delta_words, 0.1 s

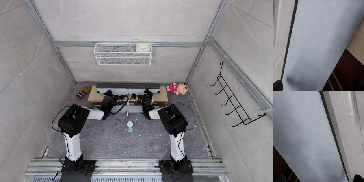R 78 771 627, 3 24 97, 35 -91 21, 89. L -202 783 624, 2 29 96, 31 91 -28, 89. Camera 888, 0 76 65, 100 0 0

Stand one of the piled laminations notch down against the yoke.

R up 4 near 24 tipnear 10 ccw 2 tipright 8 open 1 L left 9 up 16 near 19 tipnear 7 tipleft 6 open 1
